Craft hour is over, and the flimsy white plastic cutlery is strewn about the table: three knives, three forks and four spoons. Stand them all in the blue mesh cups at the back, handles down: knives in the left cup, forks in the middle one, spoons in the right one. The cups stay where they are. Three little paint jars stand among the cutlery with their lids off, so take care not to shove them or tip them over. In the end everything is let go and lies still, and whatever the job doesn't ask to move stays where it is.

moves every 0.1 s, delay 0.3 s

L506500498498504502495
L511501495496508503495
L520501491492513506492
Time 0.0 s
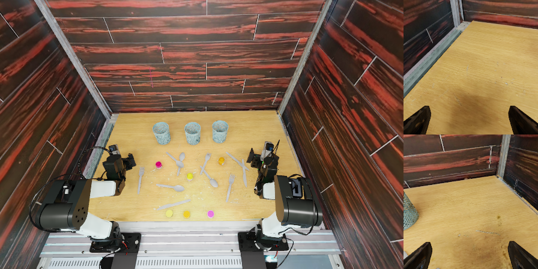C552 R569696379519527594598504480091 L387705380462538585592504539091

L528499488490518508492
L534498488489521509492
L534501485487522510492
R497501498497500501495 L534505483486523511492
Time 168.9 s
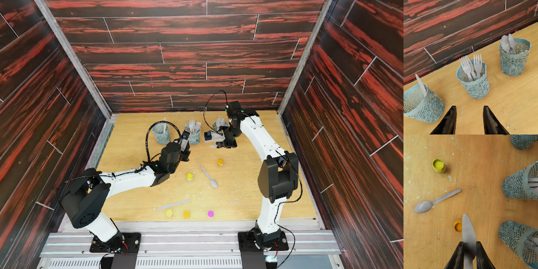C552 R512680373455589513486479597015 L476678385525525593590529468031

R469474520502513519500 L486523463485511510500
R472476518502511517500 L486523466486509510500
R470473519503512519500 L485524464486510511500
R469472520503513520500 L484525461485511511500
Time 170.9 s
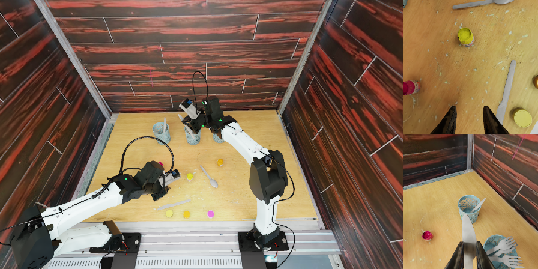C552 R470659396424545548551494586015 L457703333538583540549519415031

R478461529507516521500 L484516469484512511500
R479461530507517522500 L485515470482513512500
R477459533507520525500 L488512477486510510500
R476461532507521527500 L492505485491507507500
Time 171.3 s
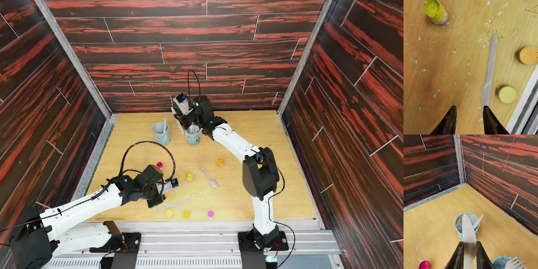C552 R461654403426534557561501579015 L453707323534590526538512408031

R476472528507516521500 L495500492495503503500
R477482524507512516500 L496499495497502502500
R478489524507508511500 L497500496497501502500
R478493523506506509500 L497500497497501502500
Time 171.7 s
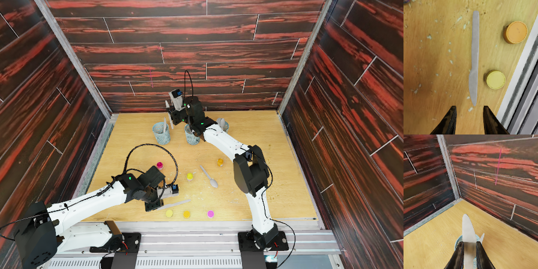C552 R452650410430522568571511570015 L450711317528595513529504404031

R479496521506505508500 L497500498
R481501517506504506500 L498500498
R485506513505504506500 L499500498
R488507511505504506500
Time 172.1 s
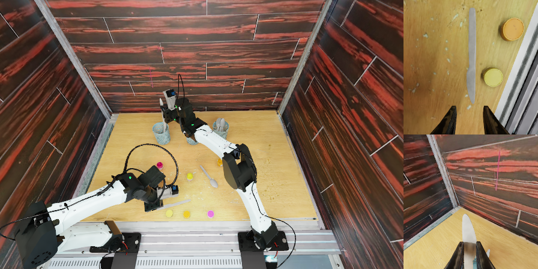C552 R444653417433517572574515566015 L450710316527596511527503404031

R492507509506504506500
R495505508507503506500
R496509505506503506500
R495519502504503504500
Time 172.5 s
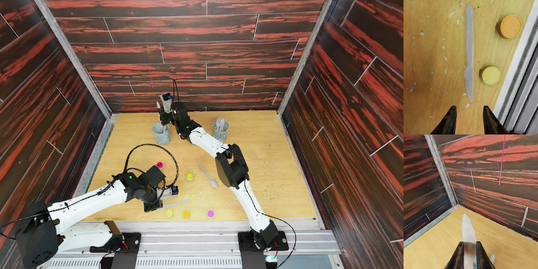C552 R439662420433518572574515565015 L449710316526596509527502404031

R496519501503503503500
R494525501501503502500
R494524502501503502500
R495516503502503503500
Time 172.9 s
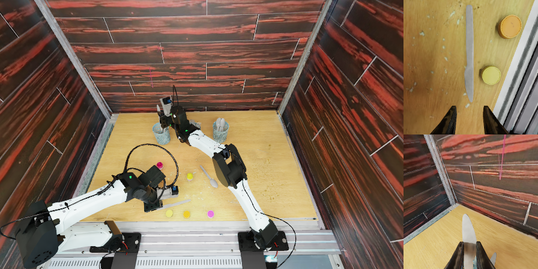C552 R438668421433518573575515565015 L449710316526596509527502404031

R495516503502503502500
R496514503502503502500
R495512503502503502500
R497504503503503503500
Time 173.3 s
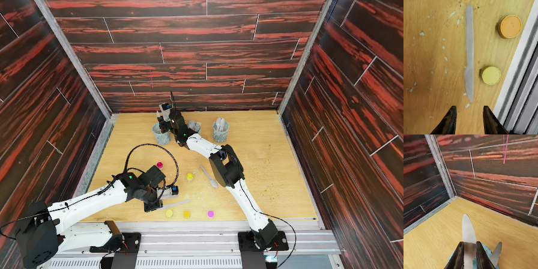C552 R436678420434522572575515565015 L449710316526596509527502404031

R496501503504503504500
R497497504504503504500
R497498504504503504500
R496499504504503504500
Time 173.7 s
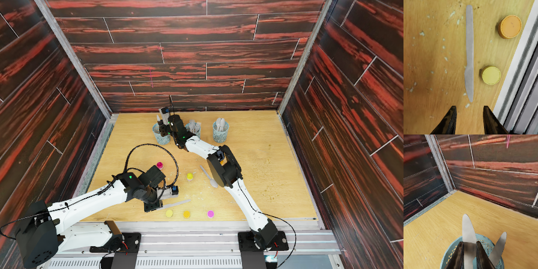C552 R435685420434525571575515564015 L449710316526596509527502404031

R496495504504503504500
R496493504504503504500
R496491505505503505500
R497490505505503505500
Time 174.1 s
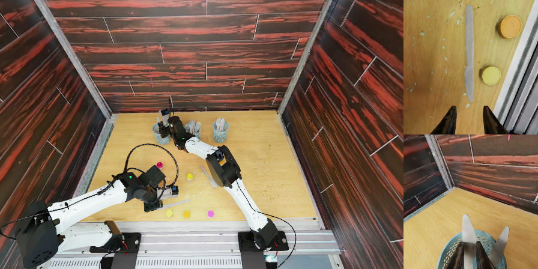C552 R434688420435527571576515564015 L449710316526596509527502404031

R497490505505503505514
R497488505505503505513
R498486505505503505508
R498486505505503505500
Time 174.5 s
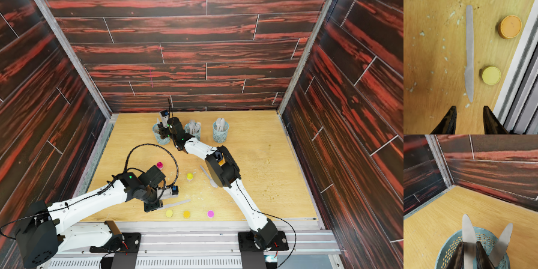C552 R434690420435528571576515564017 L449710316526596509527502404031

R498487505505503505500
R498487504504502505500
R498489503504501504500
R499491502503501503500
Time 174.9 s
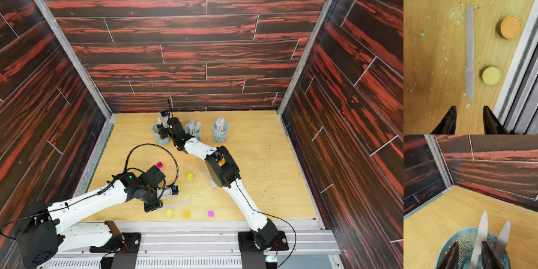C552 R434690420436527571576515563027 L449710316527596509527502404031

R500494501
hold
hold
R500503499
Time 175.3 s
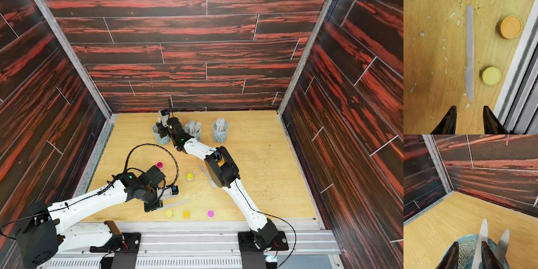C552 R433687421436522573577515562027 L449710316527596509527502404031

R500503499
R500503499
R500503499
R500503499
R501503499
R501503500
R501503500
R501503500
R501503500
R501503499
R501503499
R501503500
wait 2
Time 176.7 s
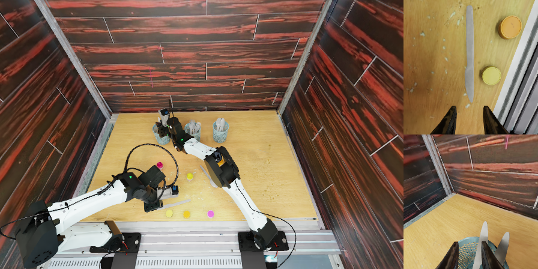C552 R433687421436521574577515562027 L449710316527596509527502404031

hold
R505490495499500498500
R510479490498500497500
R519474480494500494500
R527461473493500493500
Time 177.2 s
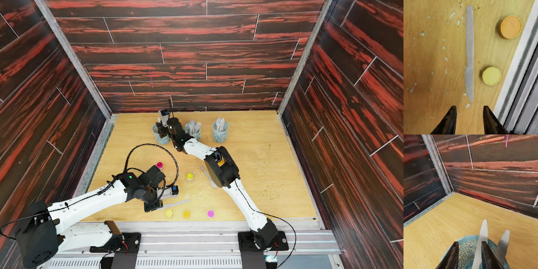C552 R433688421436522574577515562027 L449710316527596509527502404031

R531454470493500493500
R532458469494500493500
R532470467493499492500
R534486466491499490500
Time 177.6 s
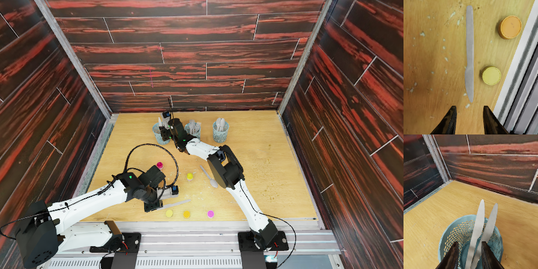C552 R439689414439535571578514561027 L449710316527596509527502404031

R525492476493499492500
R526495477494499492506
R528495475494499492506
R534496469492499491500
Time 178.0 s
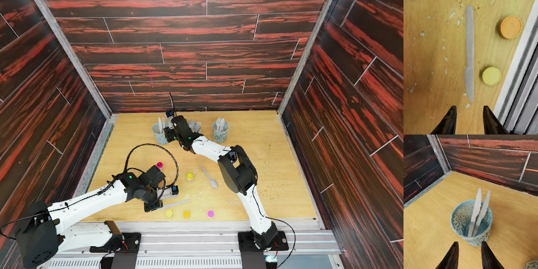C552 R448683404442546567579513559027 L449710316527596509527502404031

R525487478496499494500
R525486479496499494507
R528492476495498493507
R534500470492498491500
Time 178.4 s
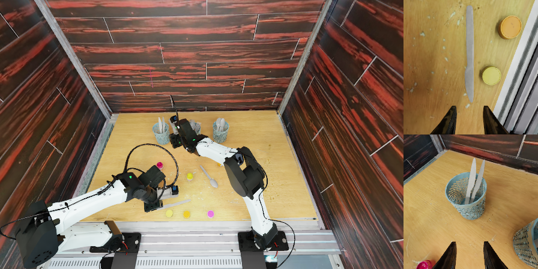C552 R456689396447559561581512558033 L449710316527596509527502404031

R526496477494499493500
R525495477494498494506
R527498475494498493506
R533503469492498491500
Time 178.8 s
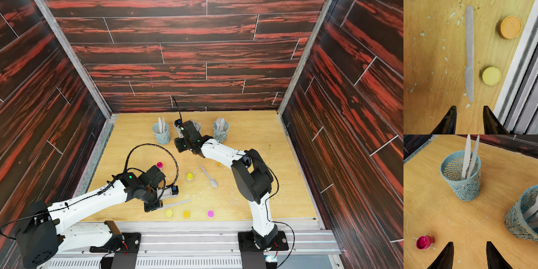C552 R464691389453568556581510557039 L449710316527596509527502404031

R525497477494498493500
R525497477494498493507
R527500475493498493507
R534505469491498491500
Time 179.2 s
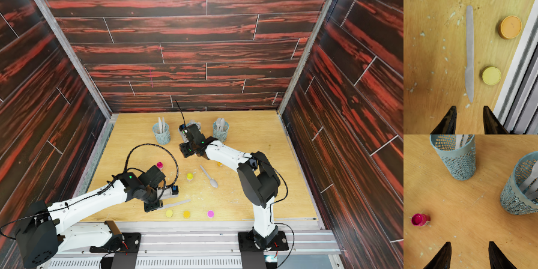C552 R472695381459576550582508557045 L449710316527596509527502404031

R526500476494499493500
R525501476494498493500
R527503474493498492500
R533507469491498490500
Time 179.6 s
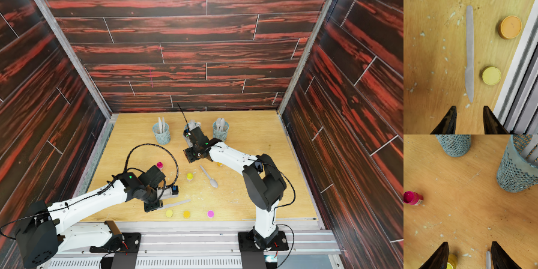C552 R480698374465584543582506556051 L449710316527596509527502404031

R526502477494499493500
R527503476494499493500
R529504475493499492500
R534507470491499490500
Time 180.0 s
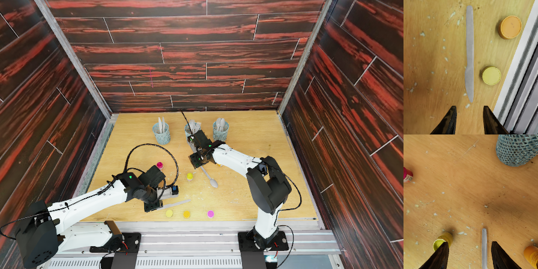C552 R487703366472590535582504557051 L449710316527596509527502404031

R527503477493499492500
R525502478493498492500
R524502480494498492500
R525502480494499491500
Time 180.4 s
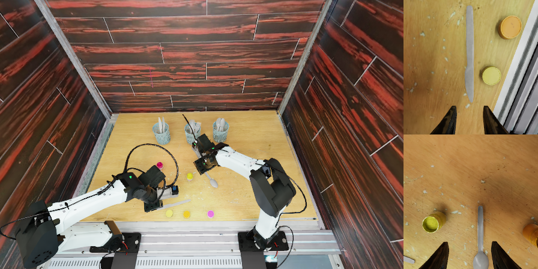C552 R494707359479594526583503556051 L449710316527596509527502404031

R524501481494499492500
R520498485495499493500
R518497487495499494500
R516496488495499493500
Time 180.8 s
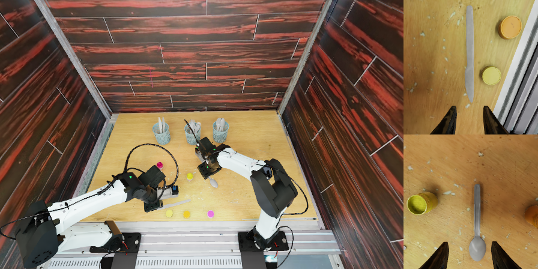C552 R500710353486597519582501557051 L449710316527596509527502404031

R515496488495499493500
R514496489495499493500
R513496491495499493500
R512497492495499493500
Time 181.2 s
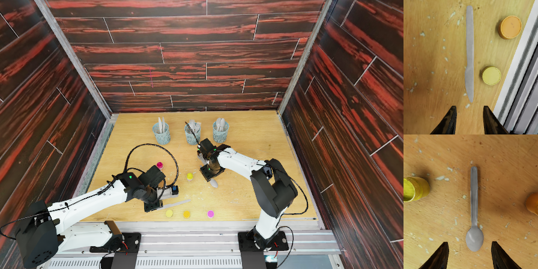C552 R503712350491599513582500557051 L449710316527596509527502404031

R510497494496498494500
R508497496497498495500
R506497497498499497500
R504496499499499498500
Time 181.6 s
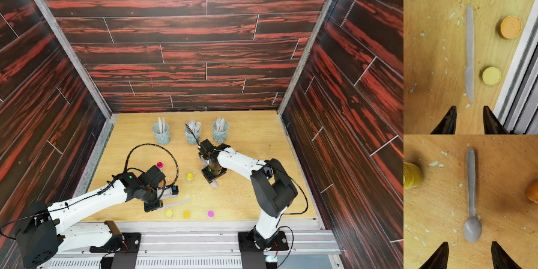C552 R506712347496599509582498557051 L449710316527596509527502404031

R504496499
R504496499
R503496500
R502496501
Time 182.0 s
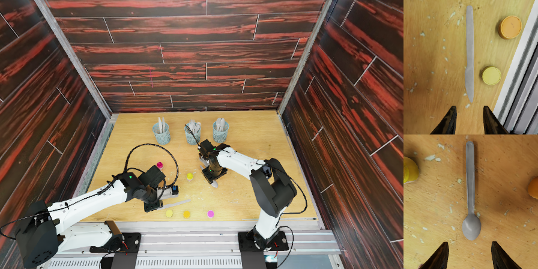C552 R507712346497600508582498557051 L449710316527596509527502404031

R502497500
R501499500
hold
hold
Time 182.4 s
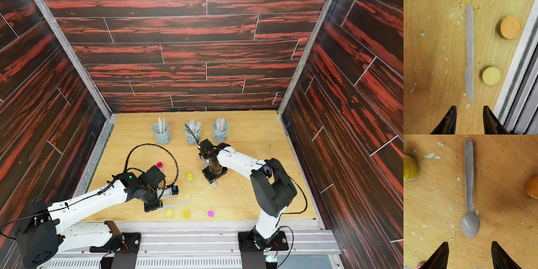C552 R507711346498600507582497558051 L449710316527596509527502404031

hold
R499510500 L499513500500499502500
R499521501 L499527499499499505500
R499530500 L497537499498498507500
R500537499 L495542497498498509500
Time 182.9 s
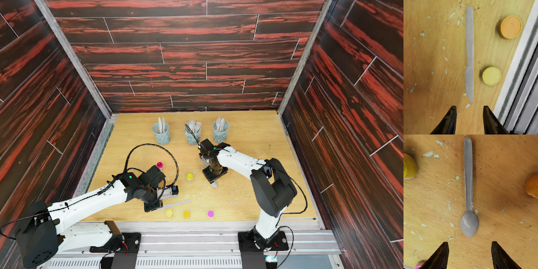C552 R508711346499600507582497558051 L449710316527596509527502404031

R499531500 L497531499500498506500
R498523502 L499521501501498503500
R497516503 L499514501
R498514501 L498512500
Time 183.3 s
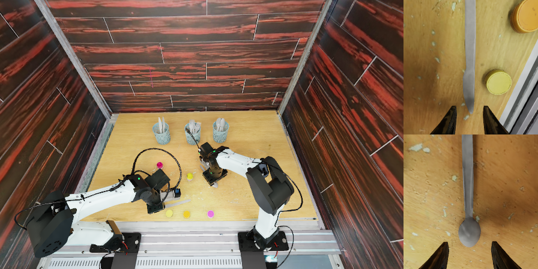C552 R508718346500600506582497558051 L449720315520598506528501404031

R500512499 L495511498
R501510498 L494509497
R501509497 L494507496
R501508497 L494506496
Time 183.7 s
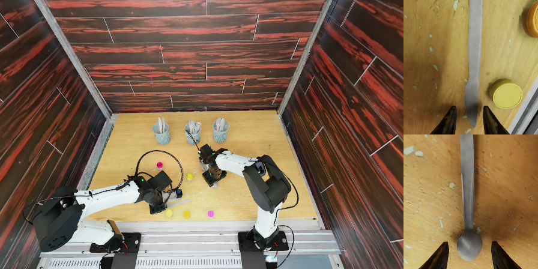C552 R507722347498600508582497558051 L450724317520598508529502404031

R502508497498500499495 L493506495499500502495
R502508496498500499495 L494505495499500502495
R502507497499500499492 L496503497500500501492
R501504498499500500492 L497503497500500501492
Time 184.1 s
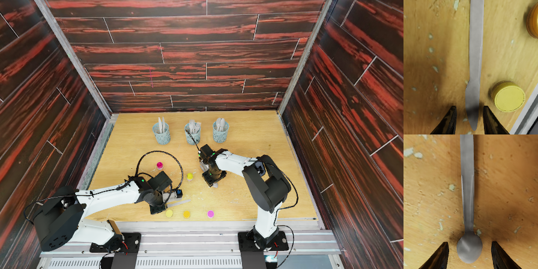C552 R507722347498600508582497558050 L450725317520598508529502404030

R500503498499500500492 L497502497499500501492
R501503497499500500492 L497502496499500501492
R501503497499500500492 L497502496499500501492
R501503497499500499492 L497502496499500501493
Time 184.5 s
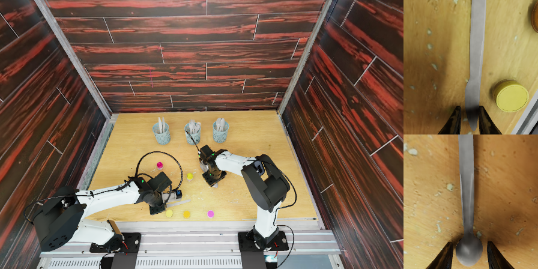C552 R507723347499600507582497558040 L449725317519598509529503404020

R501503497499500499492 L497502496499500501494
R501503497499500499492 L497502497499500501495
R501503497499500499495 L497502497498500501495
R501503497499500499495 L497502496498501501506
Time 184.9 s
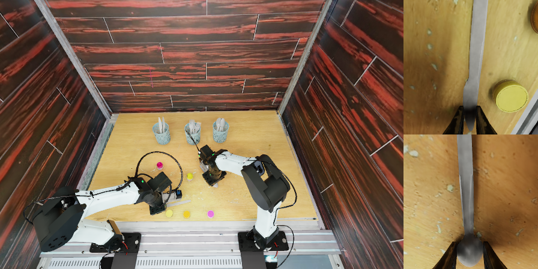C552 R507723347498600508582497558031 L449725317519598509530503405014

R501493497499500499506 L498491497
R500482498 L499481498
R500463498 L499461498
R499444500 L502443501
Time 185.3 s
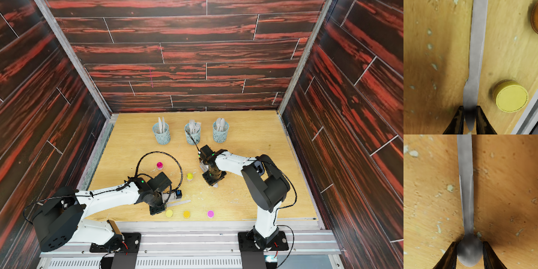C552 R507723347498600508582497558031 L449725317519598509530503405014

R497448503 L504451503
R498460502 L501469500
R501478497 L496489495
R501486496 L496494496
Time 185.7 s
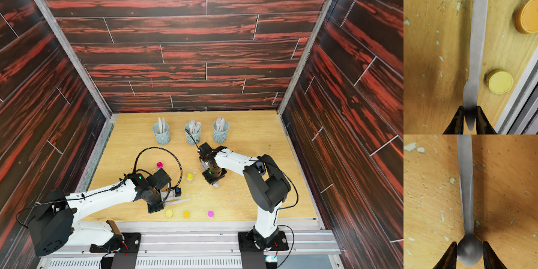C552 R507717347500600505582497558031 L449716317519598509530503405014

R499486499 L500493499
R498486502 L502493501
R497486503502501502500 L504493502
R497488504503501502500 L505493503
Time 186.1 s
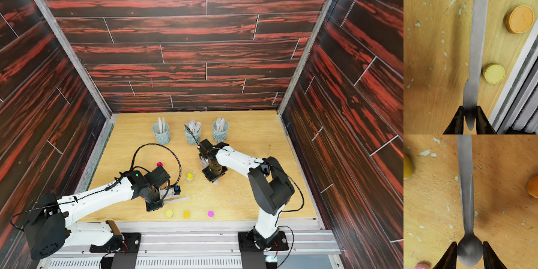C552 R508713346501600505582497558031 L448712316517598507530502405014

R498493502 L505494503
R499498501 L503496502
L501498500
hold
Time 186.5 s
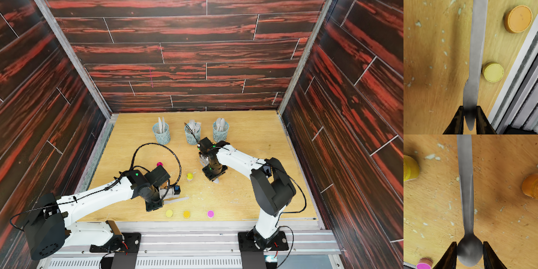C552 R508709347499600506582497558031 L448711316517598507529502404014

hold
hold
hold
R501493505 L500490502
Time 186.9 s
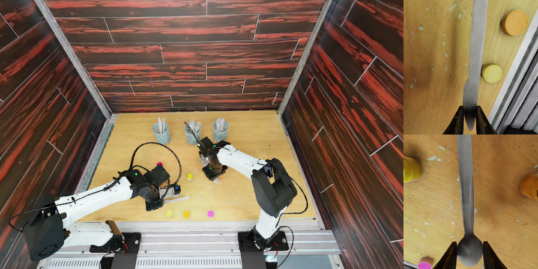C552 R507709347499600507582497557031 L449710316518598507529502404014

R502484510 L500479503
R502474516498505503500 L500461511499492497500
R505470520496510506500 L497450516496485495500
R508470520493514508500 L493446522493478493500
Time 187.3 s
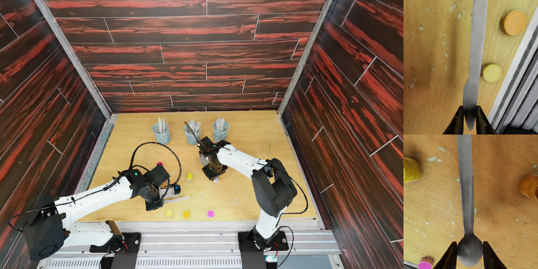C552 R507707347499600507582497557031 L449709316519598507528502404014

R507473517490516510500 L492448522490476493500
R503478512489517511500 L492462516487476493500
R501482509488517513500 L494475511484476494500
R499486507487518513500 L495484508483476493500
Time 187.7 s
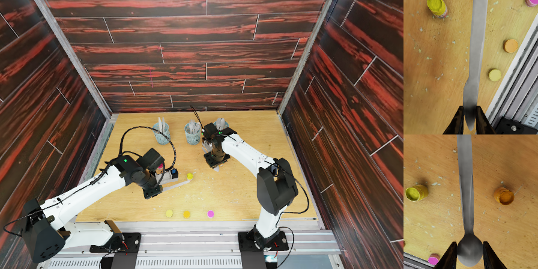C552 R509695358493599512588501547031 L451691325526596512542500409014

R498488507487518514500 L497484511484475492500
R497489508487518515500 L499482514485474491500
R496489508487518515500 L500481516485474490500
R496488509488518515500 L501481517485474489500
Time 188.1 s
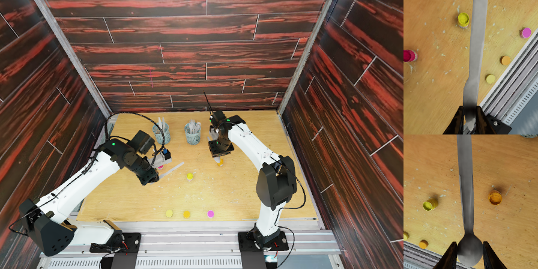C552 R510685364483598509595513530031 L449679332532594510562487422014

R495487511488518516500 L500482518485474489500
R496487511487518516500 L501483519484475489500
R495487512487518517500 L501483520484475489500
R495488512487518517500 L502484521484475488500
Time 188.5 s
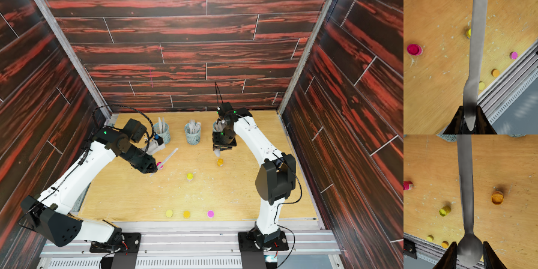C552 R511679369472596507596527510031 L449671339539591510577473442014

R495488512486517517500 L501484521483475488500
R495488513486517517500 L501485522483475488500
R495489513486517517500 L501486524483475487500
R494492510485516518500 L500489522482476487500
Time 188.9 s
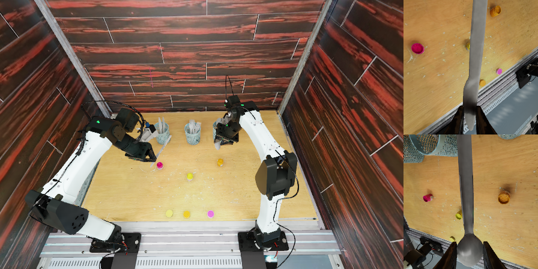C552 R511673374460591506591540489031 L449663346547587512585459466014

R493492510485516518500 L500491522482476487500
R492493511485516519500 L500494521482477486500
R492493512486515519500 L500495521482477486500
R491493512486515519500 L501497521482477485500
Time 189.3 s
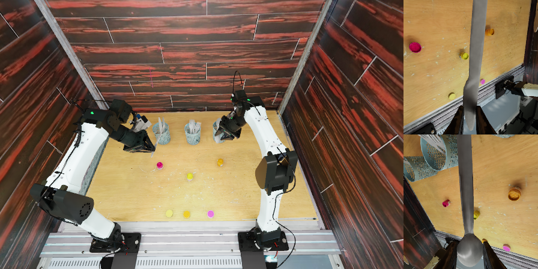C552 R512668379449586507580550469031 L448657354554583514584446492014

R490492515487515520500 L502497524482478485500
R489491518487515520500 L504498525483478484500
R489491520487514520500 L505498528483478484500
R489491523487513521500 L506498530483479484500
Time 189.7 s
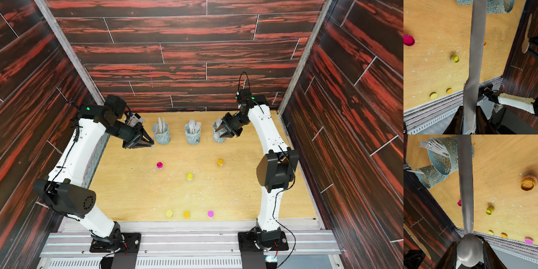C552 R512665381438578506566556449031 L447654360561578515575437519014

R490490524487513521500 L506499532482479483500
R491489526486512521500 L507499535482480483500
R492488527486512521500 L507498537483480483500
R493489529486511522500 L507497540483481482500
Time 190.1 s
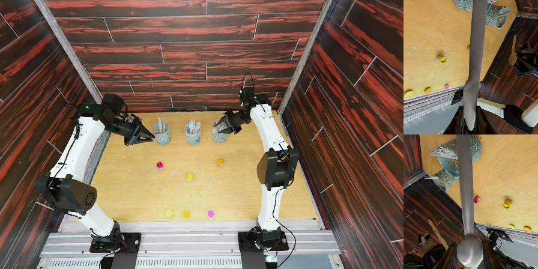C552 R510661386428569508547558433031 L448652366568571517560433543014

R494491529485511522500 L506497543483481482500
R496493531486510522500 L505499546482482481500
R498494533486509522500 L504501547482483481500
R501497534486507523500 L502504546481485481500
